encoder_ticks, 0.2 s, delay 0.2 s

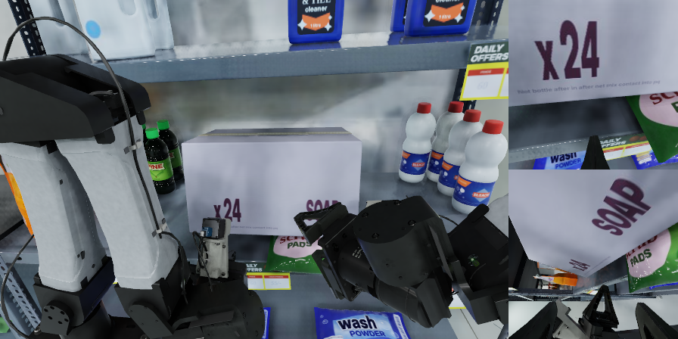R joints 94 72 15 32 54 94, 116 -23 119, 77 59 -25, -2 -38 -92, 75. L joints -94 100 14 20 -79 -67, 154 118 38, 98 -13 -17, -13 -99 2, 0. Camera -249 1 419, 89 14 -44, 13 -99 -6
3115,2871,2219,2409,2661,3118,75,984,3187,2203,2277,1147,1289,0

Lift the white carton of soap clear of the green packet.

3213,3180,2200,2713,2838,3285,75,1011,3267,2174,2376,1100,1291,0
